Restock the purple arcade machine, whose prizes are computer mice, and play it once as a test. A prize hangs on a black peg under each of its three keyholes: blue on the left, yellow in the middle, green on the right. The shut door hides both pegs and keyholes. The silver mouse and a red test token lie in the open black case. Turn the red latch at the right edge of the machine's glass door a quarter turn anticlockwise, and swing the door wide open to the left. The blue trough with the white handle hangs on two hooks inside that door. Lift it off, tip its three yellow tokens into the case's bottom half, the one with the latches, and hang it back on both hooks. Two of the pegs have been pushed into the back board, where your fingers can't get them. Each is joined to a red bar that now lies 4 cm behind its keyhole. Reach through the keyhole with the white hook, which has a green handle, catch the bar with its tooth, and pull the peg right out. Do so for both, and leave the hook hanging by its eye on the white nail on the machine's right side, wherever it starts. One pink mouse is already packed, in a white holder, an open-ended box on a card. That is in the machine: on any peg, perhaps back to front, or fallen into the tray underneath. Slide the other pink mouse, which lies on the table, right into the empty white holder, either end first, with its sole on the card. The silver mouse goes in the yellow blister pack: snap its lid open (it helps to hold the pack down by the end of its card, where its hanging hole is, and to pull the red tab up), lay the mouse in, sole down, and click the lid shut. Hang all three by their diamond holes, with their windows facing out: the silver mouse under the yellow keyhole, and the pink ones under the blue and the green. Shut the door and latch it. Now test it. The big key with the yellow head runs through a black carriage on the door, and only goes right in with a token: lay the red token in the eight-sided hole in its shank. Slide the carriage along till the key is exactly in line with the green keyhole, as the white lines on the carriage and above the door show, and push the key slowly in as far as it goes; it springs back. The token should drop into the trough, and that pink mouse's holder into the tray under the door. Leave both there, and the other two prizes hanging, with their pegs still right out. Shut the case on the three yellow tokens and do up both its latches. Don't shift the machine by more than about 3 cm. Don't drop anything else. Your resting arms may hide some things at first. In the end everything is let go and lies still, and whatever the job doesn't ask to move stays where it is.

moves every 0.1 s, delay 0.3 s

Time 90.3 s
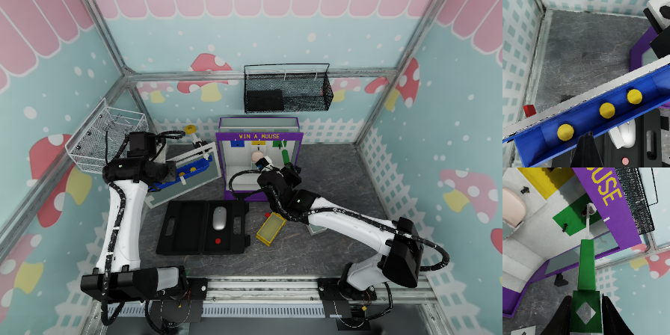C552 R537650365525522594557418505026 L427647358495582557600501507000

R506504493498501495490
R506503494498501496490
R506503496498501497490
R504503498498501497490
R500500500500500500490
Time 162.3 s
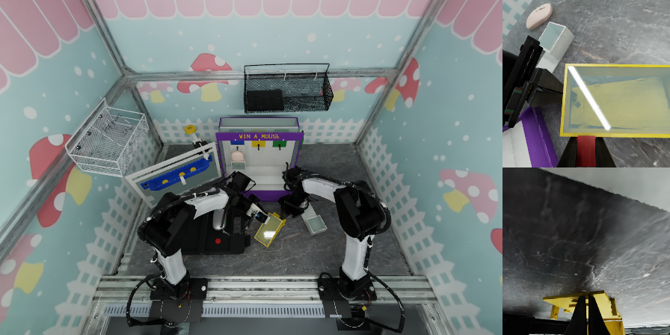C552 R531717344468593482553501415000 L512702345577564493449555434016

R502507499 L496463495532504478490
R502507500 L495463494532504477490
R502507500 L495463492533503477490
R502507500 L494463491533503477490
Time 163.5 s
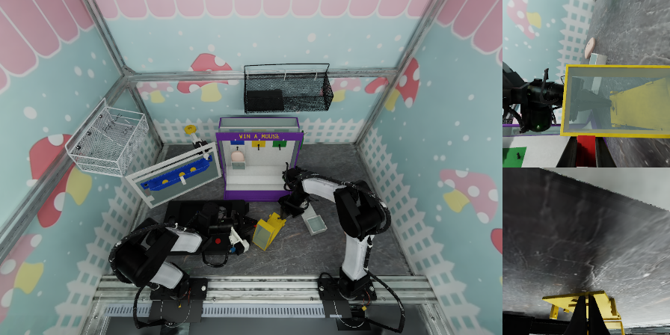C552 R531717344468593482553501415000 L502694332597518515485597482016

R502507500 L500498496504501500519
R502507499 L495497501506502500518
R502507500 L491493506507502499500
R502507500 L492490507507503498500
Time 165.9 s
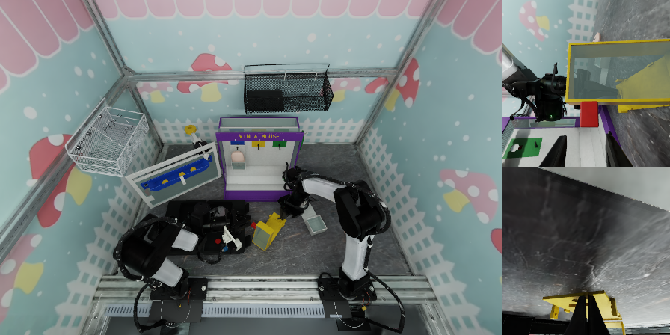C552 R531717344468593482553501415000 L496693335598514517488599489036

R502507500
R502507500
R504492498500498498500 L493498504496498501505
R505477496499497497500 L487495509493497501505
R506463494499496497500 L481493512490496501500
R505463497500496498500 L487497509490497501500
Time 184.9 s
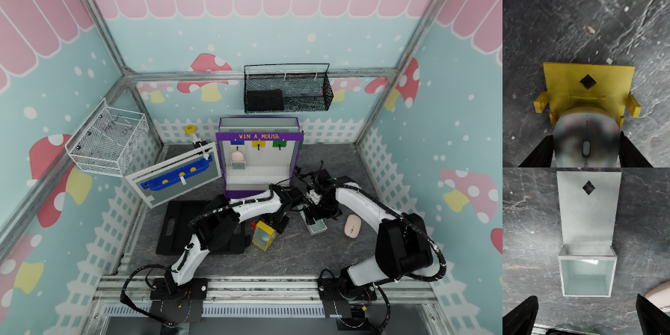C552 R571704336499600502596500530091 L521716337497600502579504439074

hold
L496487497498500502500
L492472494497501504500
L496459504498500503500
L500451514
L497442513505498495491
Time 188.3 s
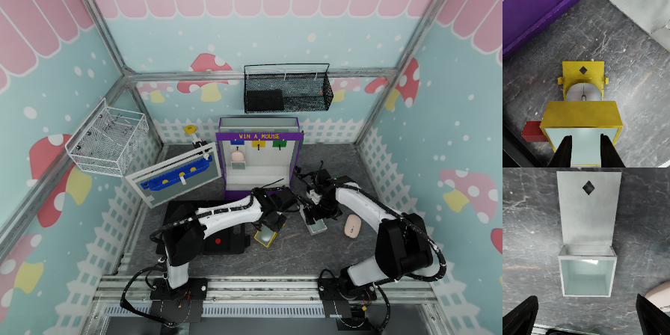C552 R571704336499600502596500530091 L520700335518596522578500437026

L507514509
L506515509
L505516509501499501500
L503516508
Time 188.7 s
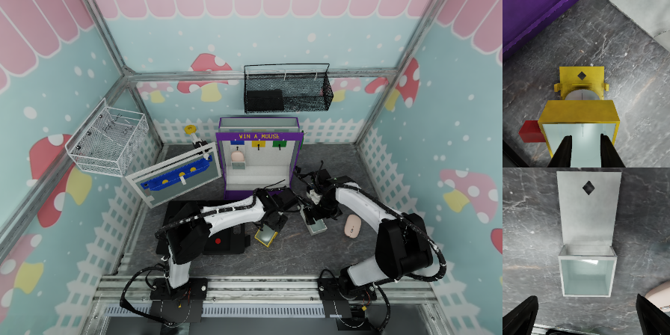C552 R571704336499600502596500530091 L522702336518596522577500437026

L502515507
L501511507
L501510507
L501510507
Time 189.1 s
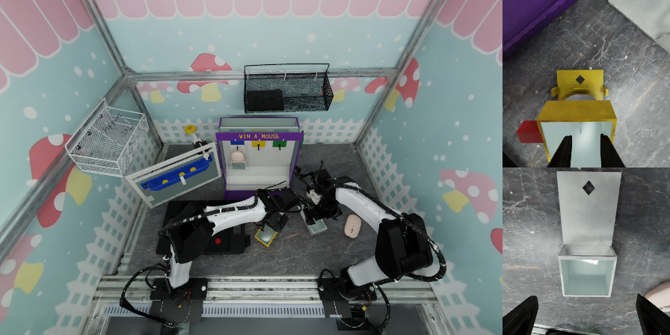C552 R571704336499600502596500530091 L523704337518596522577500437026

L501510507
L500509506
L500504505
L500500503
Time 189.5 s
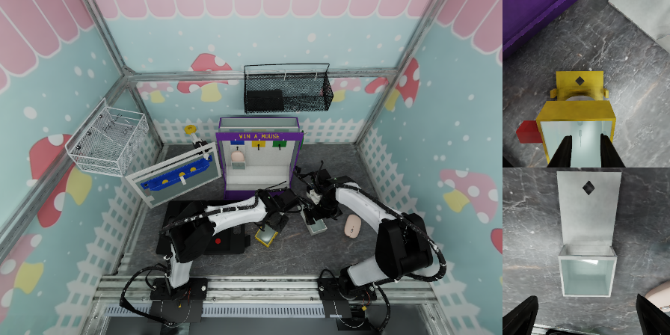C552 R571704336499600502596500530091 L523705337518596522578500437026

hold
hold
hold
L499504499
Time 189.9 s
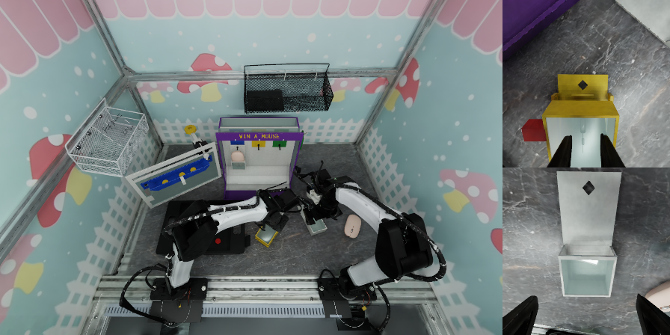C552 R571704336499600502596500530091 L523707338517596523578501438026

L498507499499501501500
L497512498
L496513497
L496515497
L497515498
L498515498
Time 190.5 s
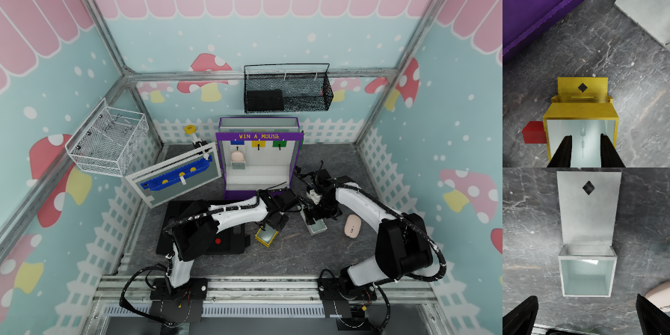C552 R571704336499600502596500530091 L523708339517596524578501437026

L498516498
L498519498
L498519498
L497518497
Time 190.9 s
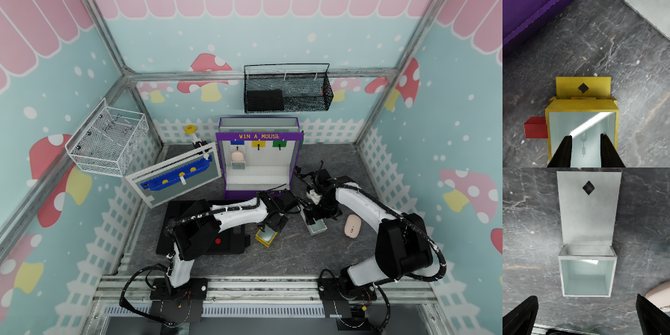C552 R571704336499600502596500530091 L523710339518595524578501437026

L496521497498500502500
L496524496497500503500
L495525495497500503500
L496526496497500503500
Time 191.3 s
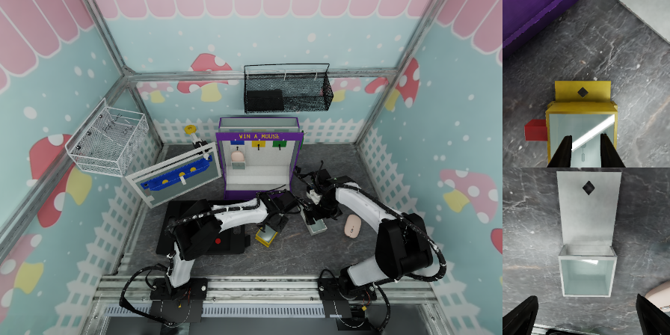C552 R571704336499600502596500530091 L524711340519595525578501437026

L498527497497500503500
L497527496496501503500
L500500500500500500500
L500500500
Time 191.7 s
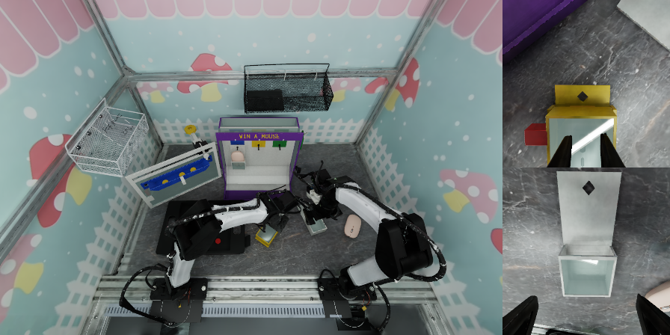C552 R571704336499600502596500530091 L525711340520594527578501438026

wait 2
L495485496498500502500
L491468493497500503500
L486464483493499505521
L482466475490499506521
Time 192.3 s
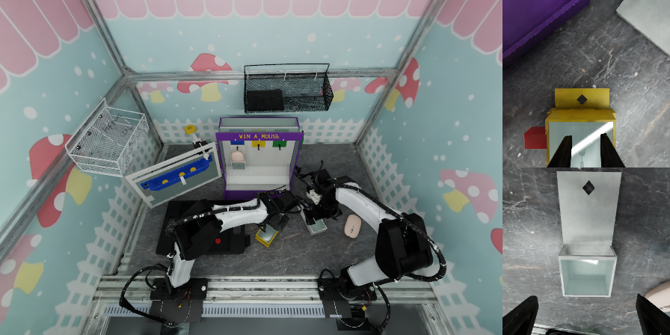C552 R571704336499600502596500530091 L525710341520594527578501438026

L480473470488499506512
L482483468485499509524
L486491469483500511524
L490494474485500509513
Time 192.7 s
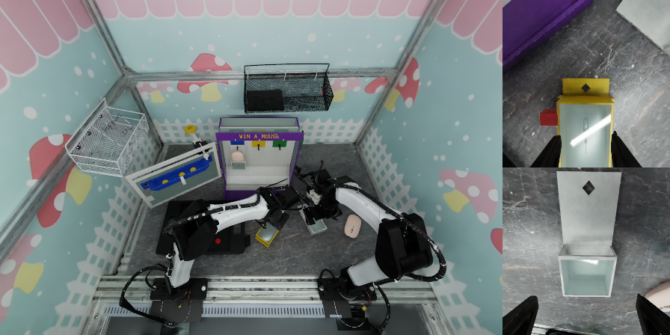C552 R571704336499600502596500530091 L522703338514597522578503438047

L487502477484500510522
L483504478483500510522
L485500481485501509512
L490500486487501507500
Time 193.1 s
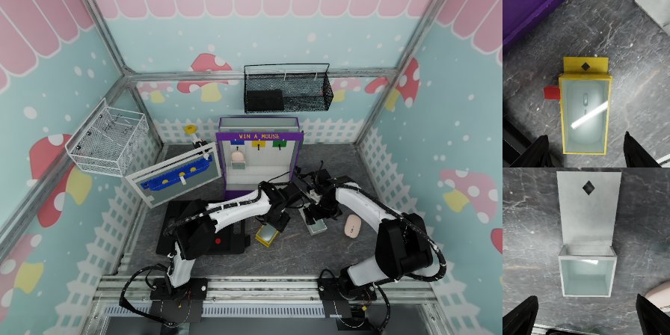C552 R571704336499600502596500530091 L519700334506599511578502438080

L493503489490501506500
L497506491491501505500
L497507492491501505500
L497503493493501503500
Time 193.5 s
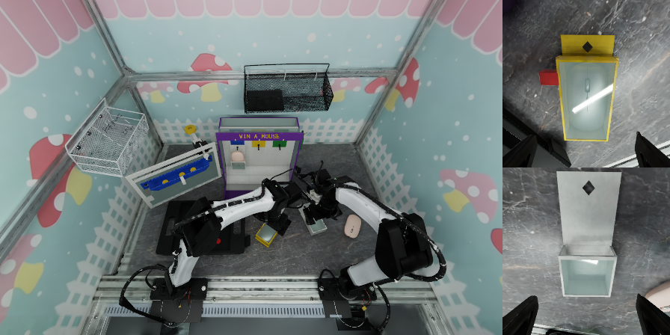C552 R571704336499600502596500530091 L518701333499600502578502438091

L497500492494500502500
L496498491495500502500
L497497491496500501500
L497498492496500501500
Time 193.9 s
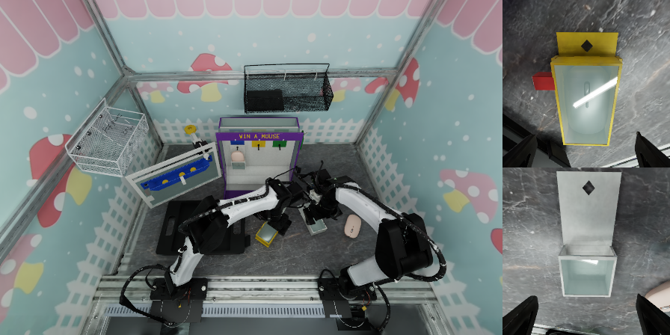C552 R571704336499600502596500530091 L518703333496600499578502437091

L497499492496500501500
L497499493497500501500
L498499495
L499499497
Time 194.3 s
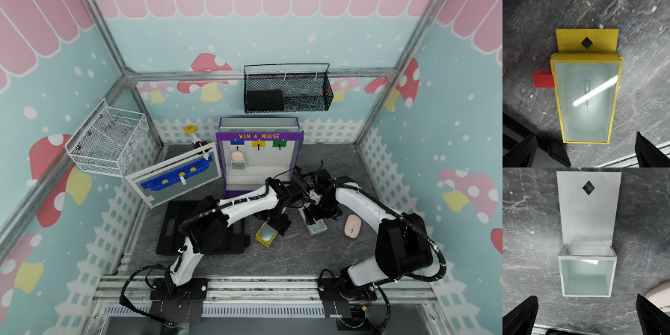C552 R571704336499600502596500530091 L517703332496600497578501437091

L500499498
hold
hold
hold
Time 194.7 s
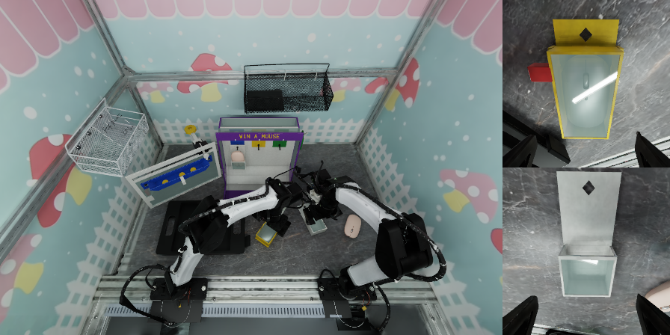C552 R571704336499600502596500530091 L517703331495600495578501437091

L503510501501500498500
L505519502
L506526503501500496500
L506520503501500496500
L506519503501500497500
L505517503
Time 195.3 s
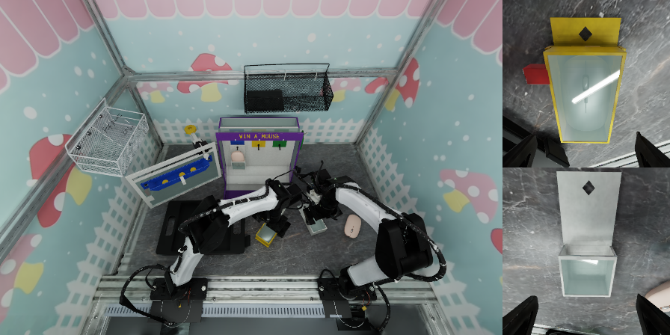C552 R571704336499600502596500530091 L517706331495600495578500437091

L502519502
L500520500
L500516501
L501514501500500500500
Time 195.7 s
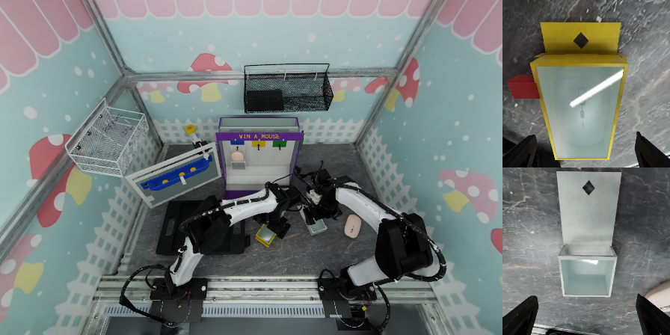C552 R571704336499600502596500530091 L518710331498600496578499437091

L500514500499500501500
L497516499
L496517498498500503500
L497514499
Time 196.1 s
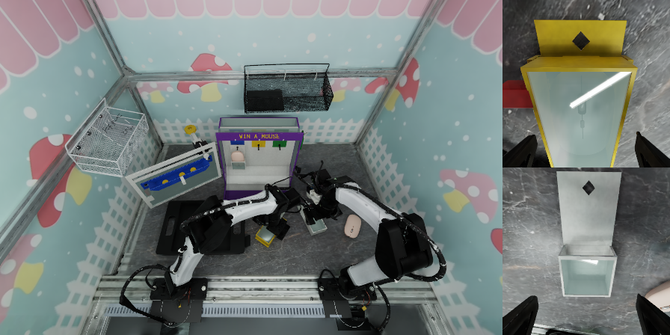C552 R571704336499600502596500530091 L518712331498600496578499437091

L498511500
L499508500
L499506501
L499506501
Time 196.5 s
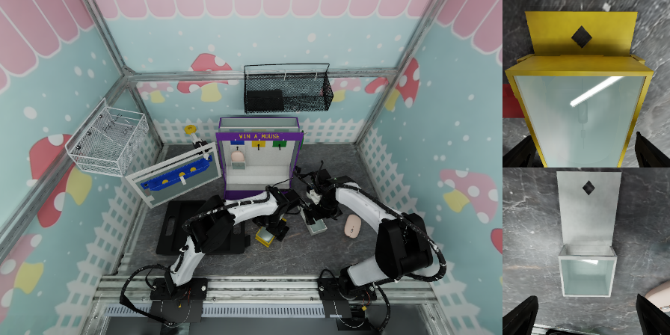C552 R571704336499600502596500530091 L517715331496600494578500437091

L499506500
L499506500
L499505500
L499503500
hold
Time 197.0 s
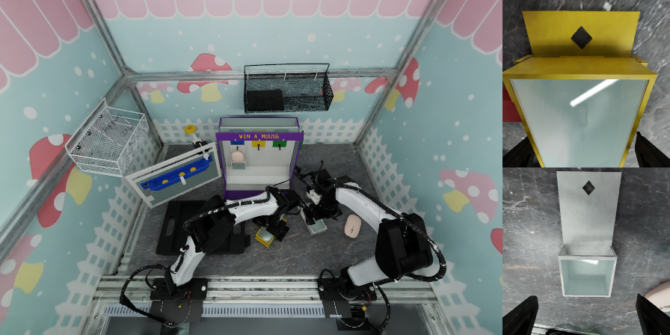C552 R571704336499600502596500530091 L517715331496600494578500437091

hold
hold
hold
L500500500500500500460
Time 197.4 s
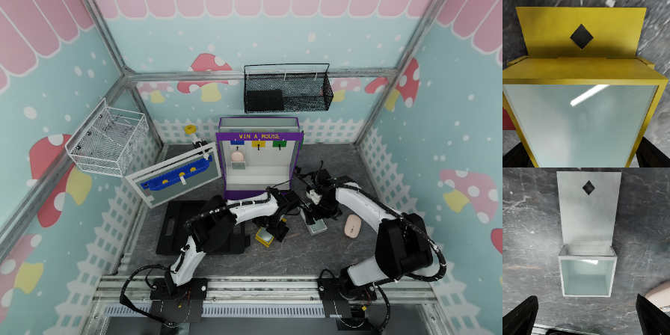C552 R571704336499600502596500530091 L517716331495600494578500437091

L500500500500500500460
L500500500500500500477
L500500500500500499486
L500500500500500499485
L500499500500500499485
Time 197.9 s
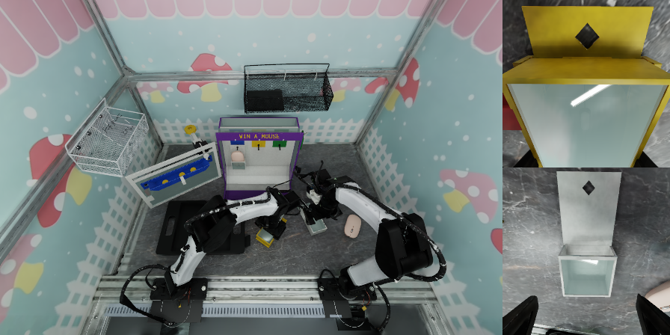C552 R571704336499600502596500530091 L517716331495600494578500437066

L499476501501499500490
L497452502502499499490
L497444507510497497490
L499442514517495494490
L497448519524492492490
L496457521527491491490
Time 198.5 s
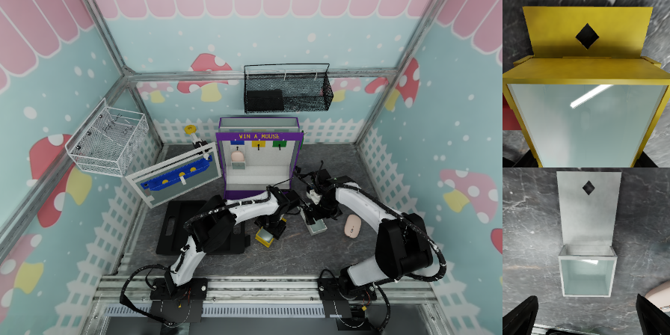C552 R571704336499600502596500530091 L517712331495600494578500438066

L497466525528489491490
L502468528530489489490
L507466534532489486490
L508463538533489485490
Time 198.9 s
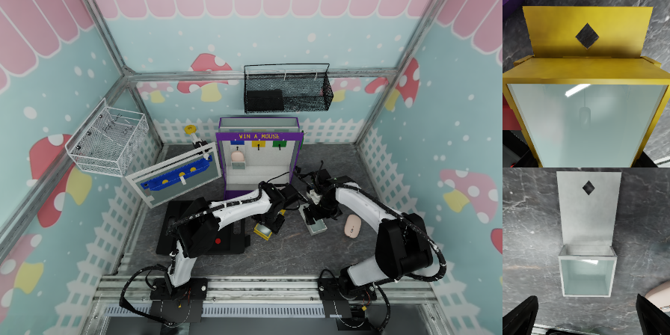C552 R571704336499600502596500530091 L513702334499599512582507443066

L509460544534488484490
L509458549535488483490
L507458552536489484490
L506457554537490485490
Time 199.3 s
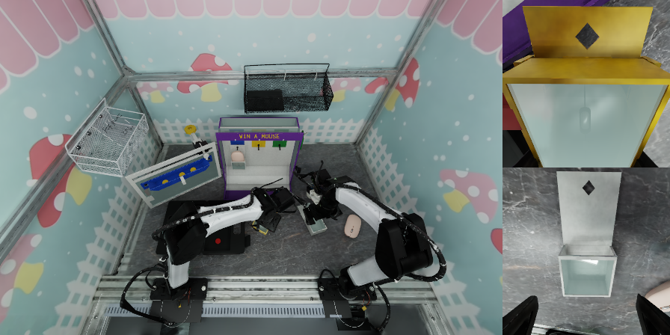C552 R571704336499600502596500530091 L512700340504594534586514452066

L504454555538489484490
L501451555538489484490
L499448551538489483490
L500444547538489483490
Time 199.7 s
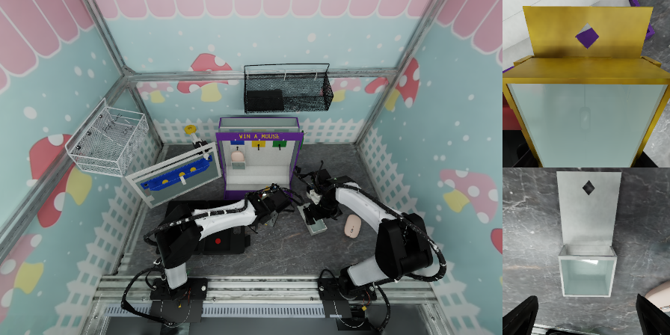C552 R571704336499600502596500530091 L512699350508582556590518461066

L500444544538489482490
L501444542538489481490
L500445541537488481490
L500445541537488481490
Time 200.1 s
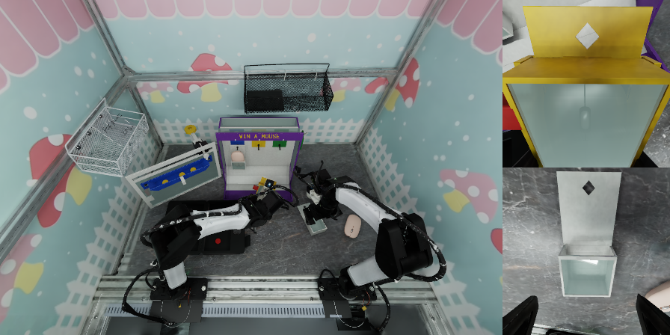C552 R571704336499600502596500530091 L509698359510566575594520471066

L500444541537488480490
L498449540536488481490
L496451539535488482490
L496450538536488482490
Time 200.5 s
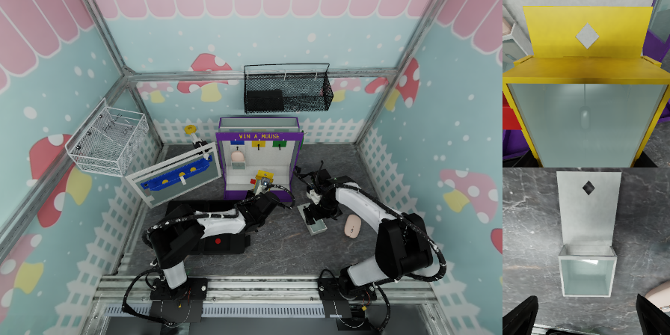C552 R571704336499600502596500530091 L509694368510544589597516481066

L497450539534489482490
L497452537531490483490
L498452530526492484490
L500452526521495485490
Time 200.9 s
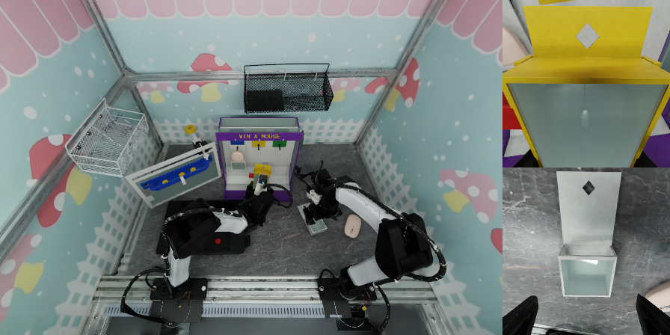C552 R571704336499600502596500530091 L508694379506522597599514491066

L501455520517497486490
L501462518513498488490
L502469516510499490490
L504473514508499491490
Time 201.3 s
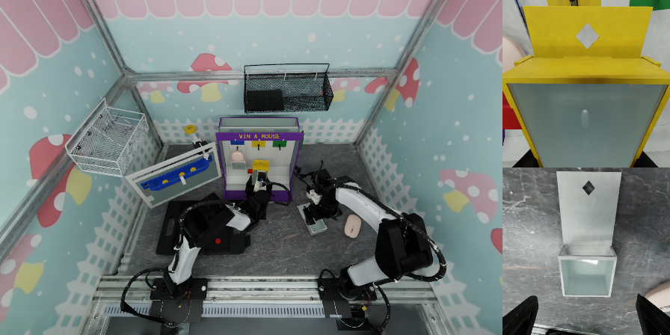C552 R571704336499600502596500530091 L507693386502510599599511496066

L505474513508500492490
L505476513507500492490
L504478513507500493490
L504478512507500493490
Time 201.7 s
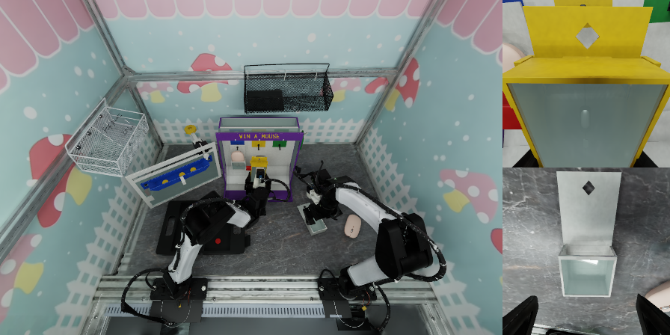C552 R571704336499600502596500530091 L507692390500508600600509499066

L504476509507500492490
L505474507507501492490
L505472506507501492490
L505472506508500492490
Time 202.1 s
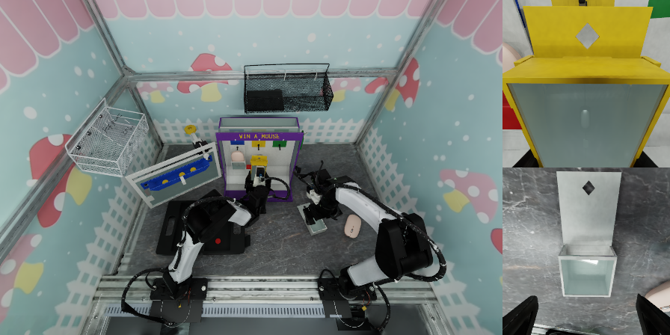C552 R571704336499600502596500530091 L506693392500508600599510499066

L504471506508500491490
L503473505508500492490
L502479503506500493490
L500485501504500495490
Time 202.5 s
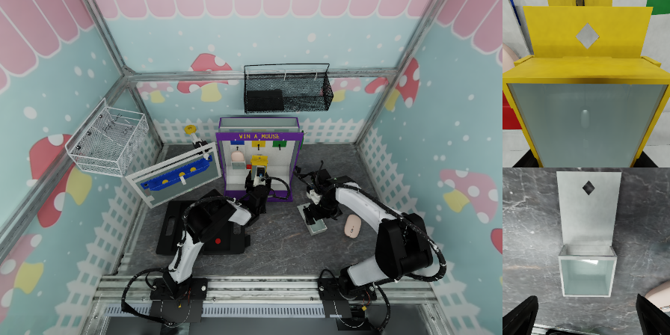C552 R571704336499600502596500530091 L507693392501508600600510498066

L501489500503500497490
L500492500
L500494500
L500496500
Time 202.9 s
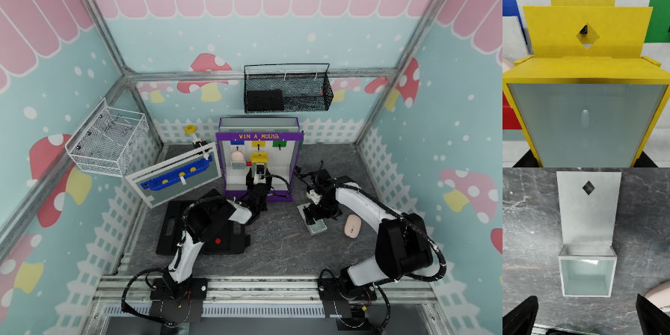C552 R571704336499600502596500530091 L508688393501503600600504499066

L500496500
L500497500
L500497500
L500497500
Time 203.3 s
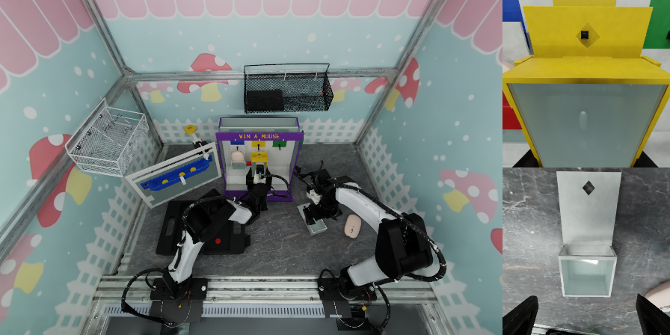C552 R571704336499600502596500530091 L508688393501502600600503499066

L500498500
hold
hold
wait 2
L500503502
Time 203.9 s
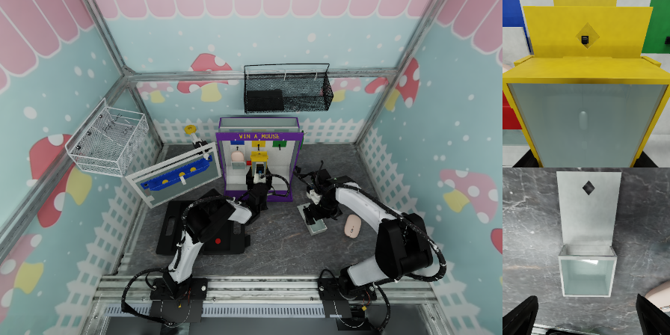C552 R571704336499600502596500530091 L508687393501502600600503499066

L499504505498500501490
L498504507
L498505508
L499506506
L501507503
L502508501
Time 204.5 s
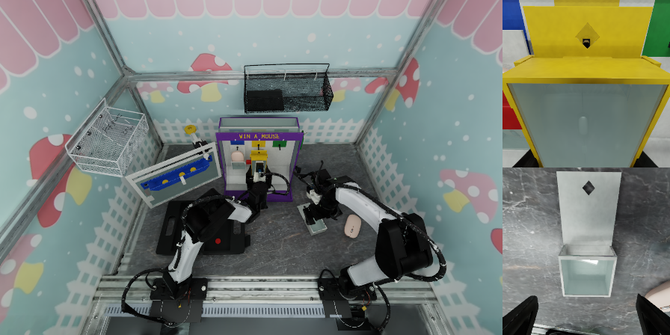C552 R571704336499600502596500530091 L507686395500502600600503500066

L502508500
L501508500
L501508500
L501507500
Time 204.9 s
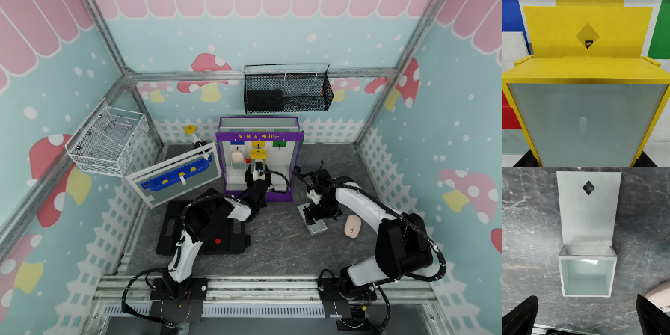C552 R571704336499600502596500530091 L507686396501502600600503499066

L501507500
L500506500
L500505500
L500505500
L500505500
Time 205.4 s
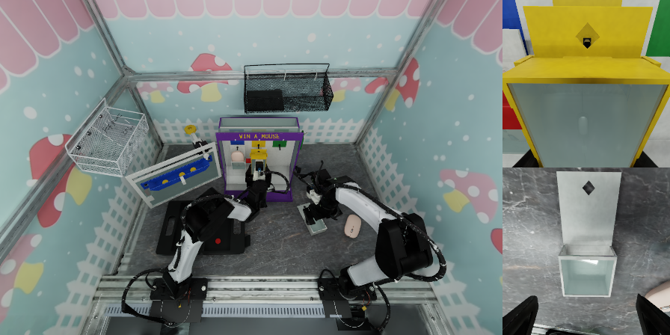C552 R571704336499600502596500530091 L507686396501503600600503499066

L500505500
L500505500
L500505500
L500504500
L500503500
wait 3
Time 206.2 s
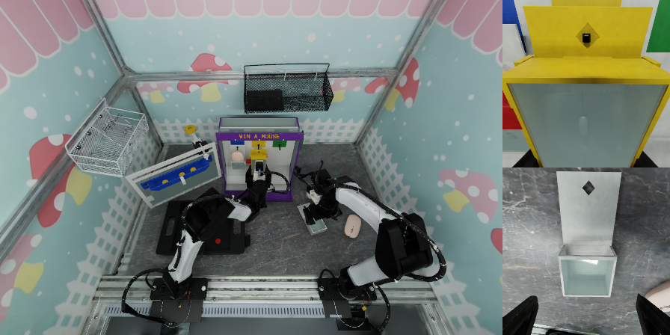C552 R571704336499600502596500530091 L507687396501503600600504499066

L500501502
L500501504
L500501506
L499499507
L499497506
L500497504
L501497502
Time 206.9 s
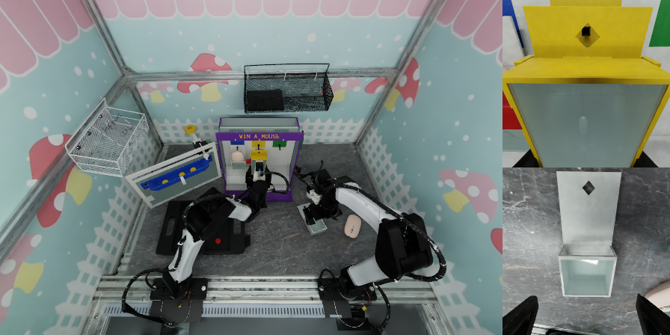C552 R571704336499600502596500530091 L507688397501504600600504499066

L502498501
L501498501
L501498501
L501498501
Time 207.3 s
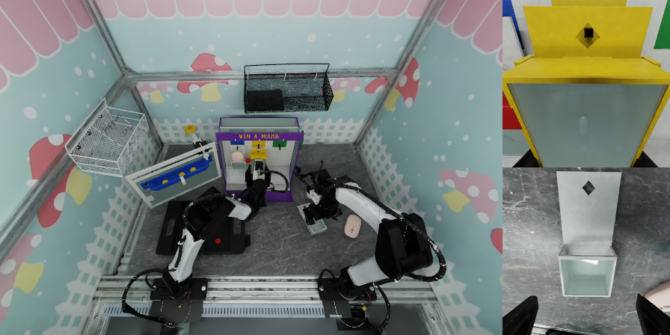C552 R571704336499600502596500530091 L507688398501504600600504499066

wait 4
L500500502
L500500504
L500500506
L499500507
L499501504
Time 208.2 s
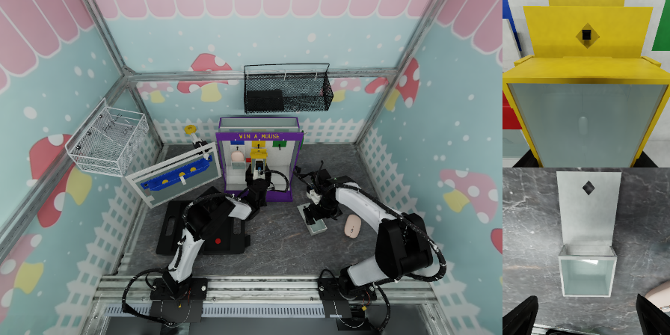C552 R571704336499600502596500530091 L507687398501503600600504499066

L500502502
hold
hold
hold
